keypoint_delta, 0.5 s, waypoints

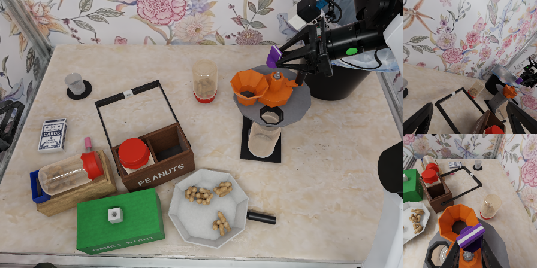R 159 432 435, -86 49 14, 14 -5 99, 27. L -385 449 330, 53 -7 85, 69 -55 -48, 92. Camera 710, -2 86 51, 100 2 0

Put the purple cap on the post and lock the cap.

R500508501502504500501508490 L500500500497502502504498498
